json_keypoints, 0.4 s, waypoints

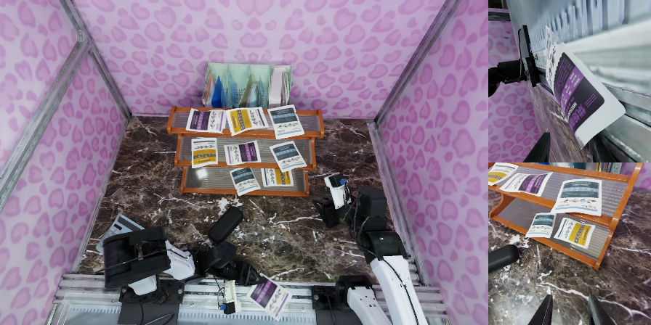R 250 -217 203, 67 47 -58, 49 -86 -14, 34. L 42 -27 25, -16 -84 -53, 11 51 -85, 36. Camera -97 1 973, 52 2 -85, 4 -100 -1
{"right": {"points": [169.7, -273.5, 272.4, 236.3, -193.4, 207.0, 262.8, -240.1, 199.4]}, "left": {"points": [61.7, 73.4, 88.0, 45.1, -12.3, 1.1, 39.0, -41.2, 48.9]}}

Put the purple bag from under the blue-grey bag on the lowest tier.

{"right": {"points": [169.6, -273.4, 272.3, 236.1, -193.1, 207.0, 262.7, -239.9, 199.2]}, "left": {"points": [60.0, 70.4, 85.1, 42.9, -12.9, -4.0, 37.2, -42.9, 42.5]}}
